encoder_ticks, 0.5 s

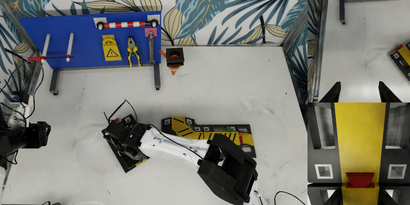R joints 61 124 92 -49 5 28, 226 79 28, 12 9 -99, 55 -84 -1, 52. L joints 19 57 58 -57 12 16, 252 357 218, 57 -1 -82, -1 -100 0, 58. Camera -10 -2 861, 48 2 -88, 1 -100 -2
2737,3464,3098,1489,2106,2362,52,2265,2698,2711,1399,2184,2227,58

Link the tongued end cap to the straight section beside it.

2737,3468,3092,1498,2103,2362,40,2265,2698,2711,1399,2184,2227,58
